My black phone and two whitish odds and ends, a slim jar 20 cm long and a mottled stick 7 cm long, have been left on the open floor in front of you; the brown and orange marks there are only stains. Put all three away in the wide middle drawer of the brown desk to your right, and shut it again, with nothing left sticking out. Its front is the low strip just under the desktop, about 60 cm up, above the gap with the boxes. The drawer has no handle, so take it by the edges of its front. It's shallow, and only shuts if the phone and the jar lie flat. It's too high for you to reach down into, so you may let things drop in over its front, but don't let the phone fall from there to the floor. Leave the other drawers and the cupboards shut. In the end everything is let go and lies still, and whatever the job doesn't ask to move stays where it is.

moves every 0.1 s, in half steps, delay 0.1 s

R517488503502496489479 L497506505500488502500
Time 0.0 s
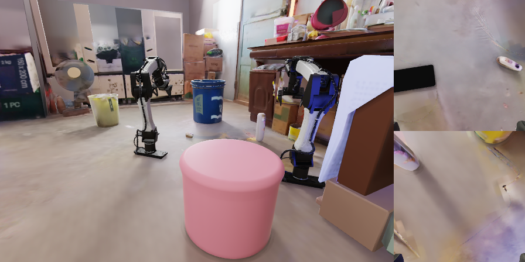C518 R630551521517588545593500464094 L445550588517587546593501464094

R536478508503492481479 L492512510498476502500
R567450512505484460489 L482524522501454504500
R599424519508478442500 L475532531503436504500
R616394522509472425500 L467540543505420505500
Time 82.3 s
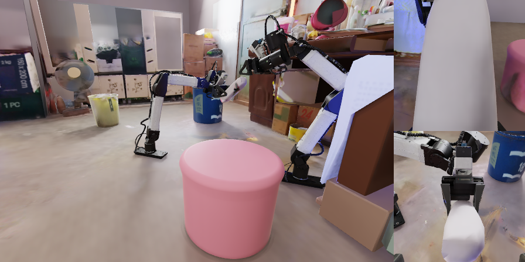C518 R560505498447534578583501556094 L546536519554508416416501445054

R502504498 L507508503
L507508503
L507508503
L505506503
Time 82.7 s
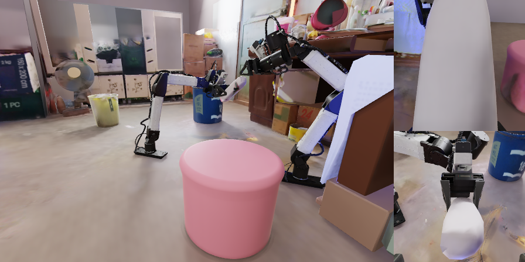C518 R560506498447534577582500557094 L546536519555508417416501445054

L505506503
L505506503
L504506501
L504506501
L504506501
L504506501
L504506501
L504506501
L504506501
L504506501
L504506501
L504506501
L502504502
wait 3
R494514509
R489526520
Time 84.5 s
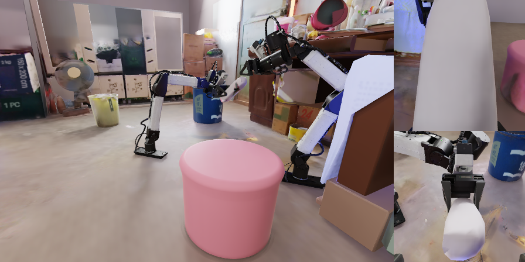C518 R560506498447534577582500557094 L546536519555508417416500445054

R482536534
R479524540505500507500
R478508538508498513500
R477492533511496514500
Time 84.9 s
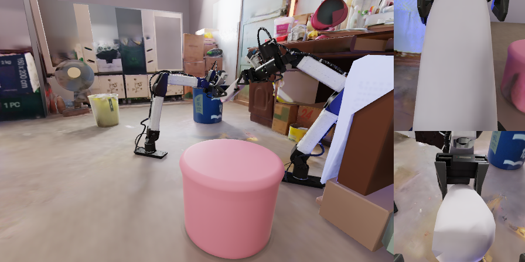C518 R558518502450542576583498556094 L546536519555508417416500445054

R479482528513496516500
R482476524513496514500
R486476523512498512500
R489474520512498512500
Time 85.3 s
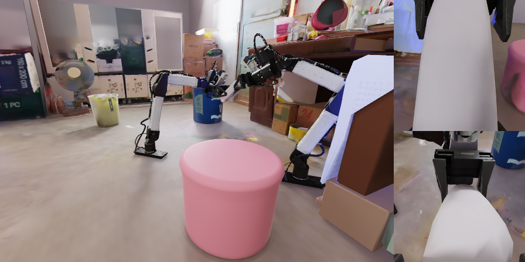C518 R555522506449541575582500557094 L546536519555508417416500445054

R489478518512498510500
R489482518512498508500
R491480520512500508500
R491478520512500508500
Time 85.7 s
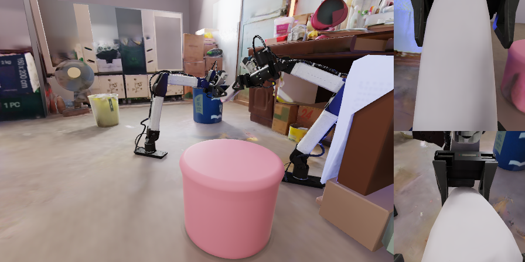C518 R554523507448540575582500557094 L546537519555508417416500445054

R493476518510500508500
R494474513510500508500
R494476511510500508460
R496476511509500506460
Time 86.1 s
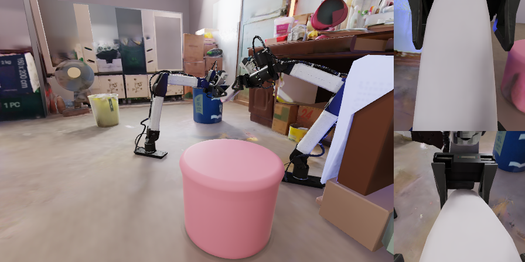C518 R554523508447539576582501557085 L546537519555508417416500445054

R496478511509500506460
R493478507509498506460
R493478505509498506460
R493478505507498507460
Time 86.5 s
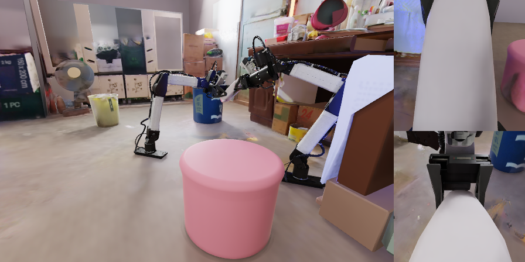C518 R554523509449539577583500556056 L546536519555508417416501445054

R493478505507498507490
R492478503505498507490
R492480503505498507490
R492480503505498507490
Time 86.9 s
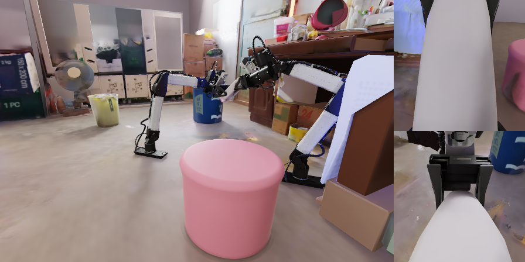C518 R554523510449538577583499556056 L546536520555508417416502445054

R492480501505498507490
R492482501503498508490
R492482501503498508490
R494482501503500508490
R494484501503498508490 L500502500498498502540
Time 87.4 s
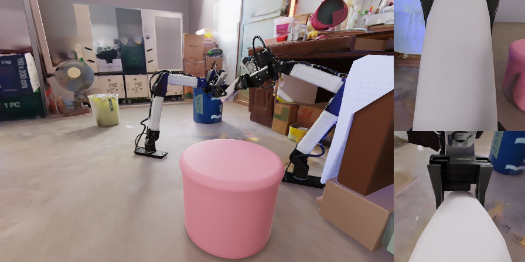C518 R554523510448538577583498556056 L546536520555508417417502445054

R494484503503500508490 L500502500498500502540
R496486503503500506490 L500504498498500502534
R509500504500506498490 L499502494
R513502504499508496490 L499502494
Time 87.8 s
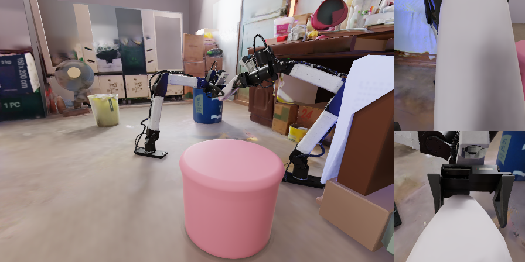C518 R552520509444534575580502559056 L547536521556508417417500444093

R513504504499508496490 L499502496
R513504504499508496490 L499502496
R516498499499508496490 L491500506
R519490494499508496490 L485500517
R526468485502506500490 L475498533
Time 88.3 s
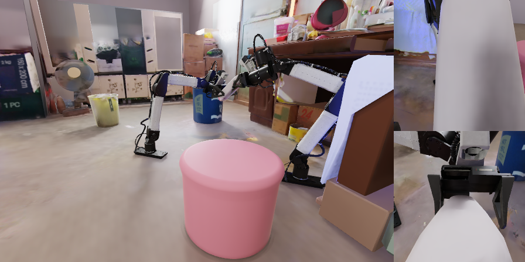C518 R552520509444533576581501559056 L547537521556508417417500444093

R528452475 L465494545
R531428468502500502490 L461486554
R532418466504498499490 L460484550499504496500
R546418473506502497490 L460494546498502502500
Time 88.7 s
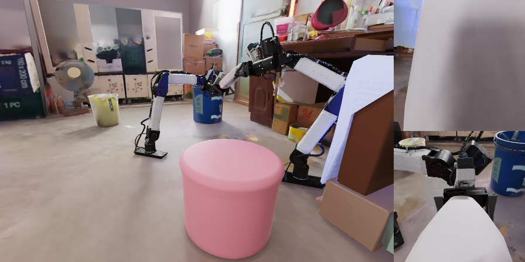C518 R555503508444520580582505557056 L543536527557510419418502442093

R553420478505504493490 L457502544495498507500
R568428492508512488490 L447508565495484517500
R582434504512518486490 L437510580496472525500
R599450519513528479490 L431512602502458536500
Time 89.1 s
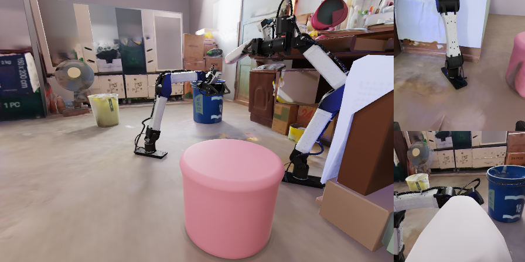C518 R563477505446501584584510554056 L539538536561514422421498438093

R607458529514534477490 L426512607508450543500
R608464535516538475490 L419508602510444547500
R605468540515542473490 L413504593511440549500
R592464538518538474490 L408498578511440549500
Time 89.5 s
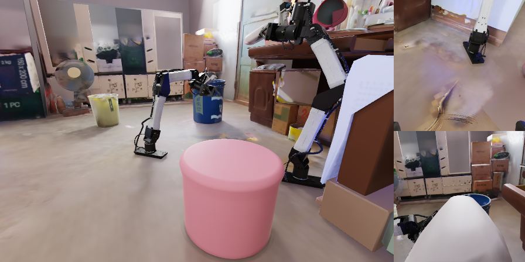C518 R585459510469485594595506532056 L530544555574531441442485420093

R579454534520534476490 L405504570507438550500
R549462526516520479490 L416512554502448542500
R526468518515510481490 L426516542498456535500
R496494513503496483490 L449510523498472523500
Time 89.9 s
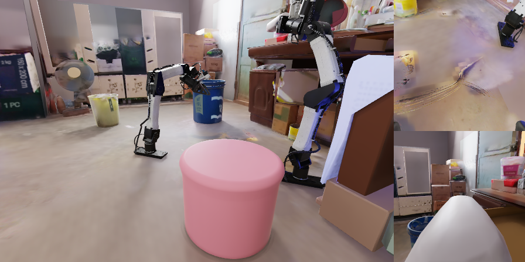C518 R604447515495470595600500505056 L518544567579550466471482406093

R480512512495490483490 L467502508496484513500
R470524514489488484490 L477492498497492507500
R470534516487488484490 L481488495498494502500
R471538517485488484490 L482486493
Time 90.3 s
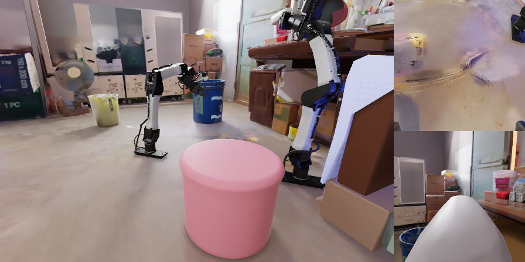C518 R606443514497464593600499503056 L515547570578556472480479404093

R471540517485488484490 L482484493
R476536512485490486490 L485484495
R483532507486492490490 L489488496
R492524501489496494490 L495494497
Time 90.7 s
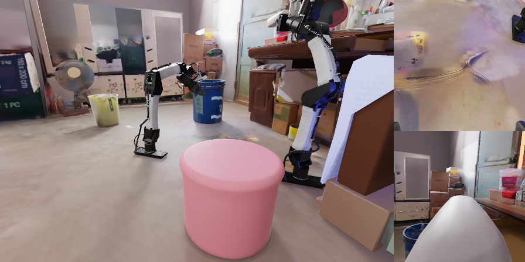C518 R603445516492467594600495506056 L513546569578557473482479404093

R496520499491498496490
R502514498493500497490
R503506495
R503502495
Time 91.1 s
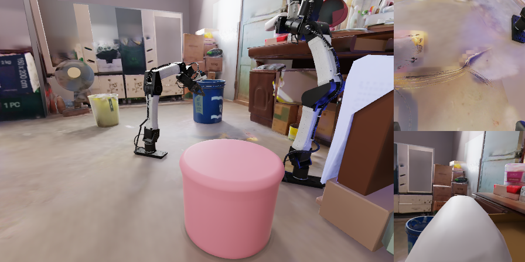C518 R602448517489471595599492509056 L512545569578557473482478404093

R503498495
R503494495
R503494495
R506494497
R506494497
R504494497
R502496498
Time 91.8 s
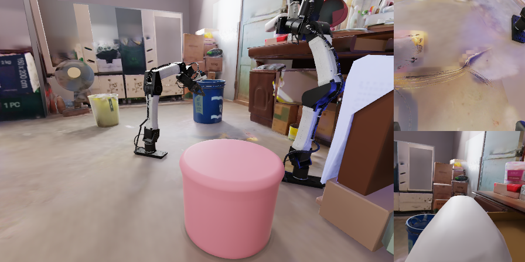C518 R602448516489472595599492509056 L512545569578557473482478404093

hold
R501500504
R501500504
R501500504
R499502506
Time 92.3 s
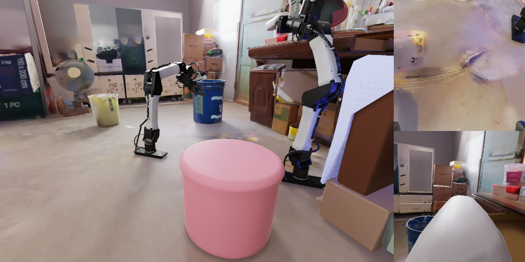C518 R602447515489471595599492509056 L512545569578557473482478404093

R497504509
R497504507
R510496512504506499490
R525486516508512499490
R548472520514524499490
R566452517522530500490
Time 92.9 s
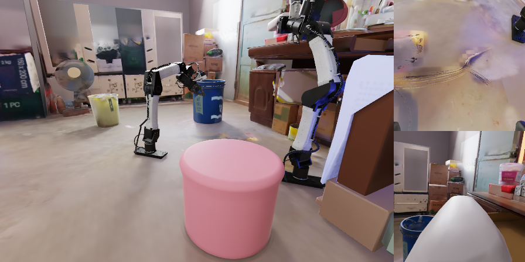C518 R605448517494471595600492503056 L512545569578557473482478404093

R555452512524524500490
R558452518525526502490
R561456522523526502490
R558462526520524500490
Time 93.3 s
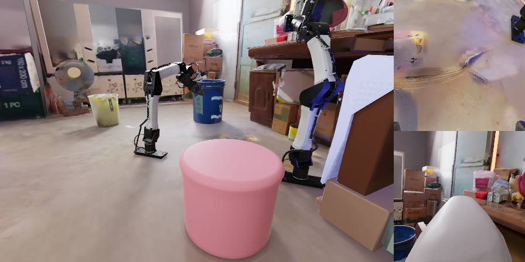C518 R616443520510464593599492486056 L512545569578557473482478404093

R560478540514522501490
R561488544511522504490
R561490546509520504490
R554498549507516507490
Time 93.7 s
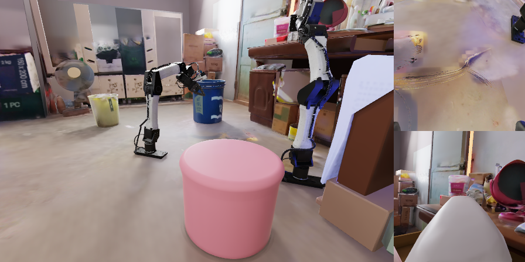C518 R628442526526461588595493469056 L512545569578557473482478404093

R549502544505512507490
R540500531505510507490
R534494518510506508490
R526490511512504508490
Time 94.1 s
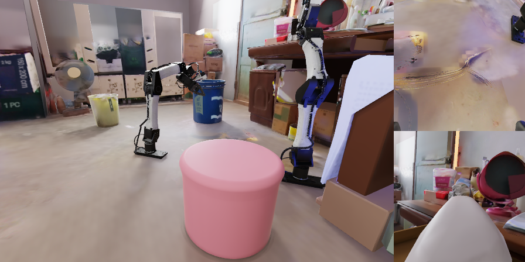C518 R636444534534463587592493461056 L512545569578557473482478404093

R519488505511502506490
R516490509509502506490
R517496515507502507490
R519500517505502507490
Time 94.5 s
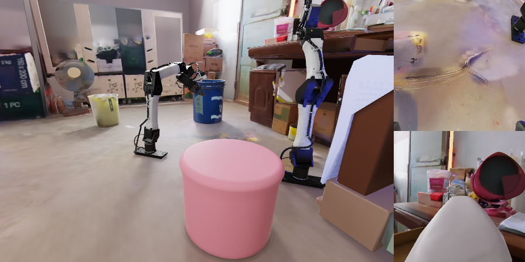C518 R639444534537462585591494458056 L512545569578557473482478404093

R521502515505502507490
R518498511507502507490
R516498509507502507490
R512498510507500505490
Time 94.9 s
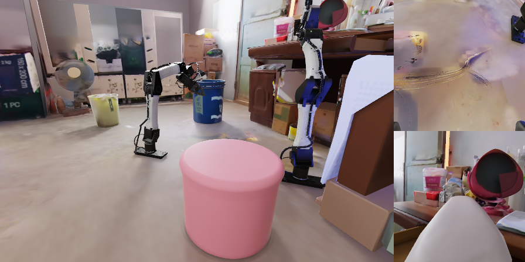C518 R641444535539463584590495456056 L512545569578557473482478404093

R508498511505500505490
R506498511505498505490
R503496506507498505490
R503498504505498505490
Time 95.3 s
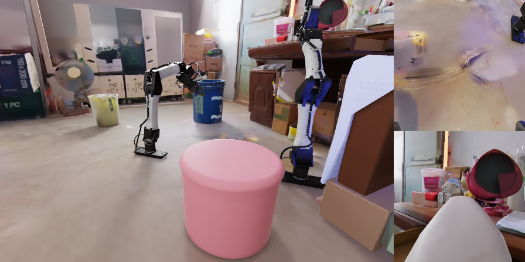C518 R642445537540462584589496456056 L512545569578557473482478404093

R505498503505498503490
R503492493
R501492494
R497492494
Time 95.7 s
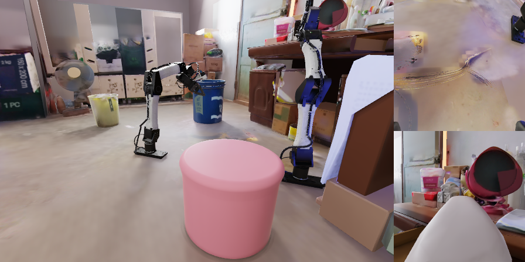C518 R643445538541463583589498455056 L512545569578557473482478404093

R495494493
R497494492
R497494492
R497496494
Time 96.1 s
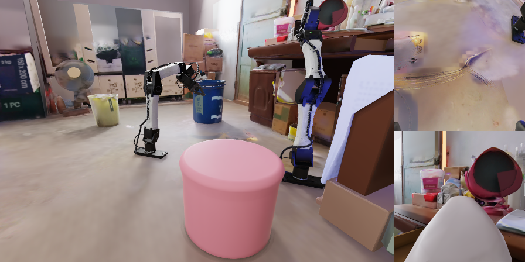C518 R643445538541462583590499455056 L513545569578556473482479404093

R497498494
R497498494
R497498494
R498498498
hold
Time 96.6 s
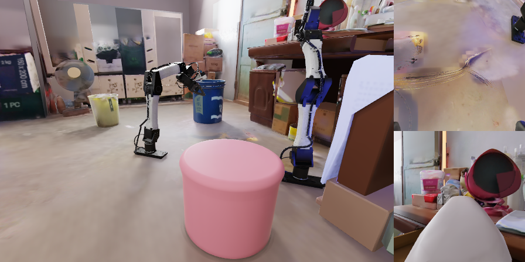C518 R643444537541461583590499455056 L513545569578556473482479404093

R499502504
R499502506
R499502504
R499502504
R499502504
R499502504
R501504504
R501506508
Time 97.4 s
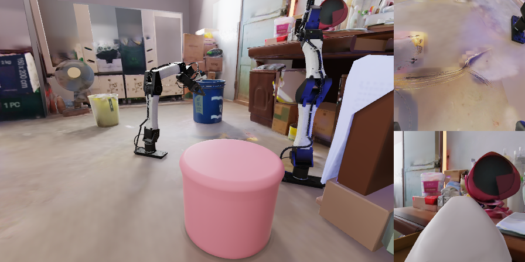C518 R643443536540460582590499456056 L513545569578556473482479404093

R502510512
R502510512
R502508510496500501539
R502510510496500501539
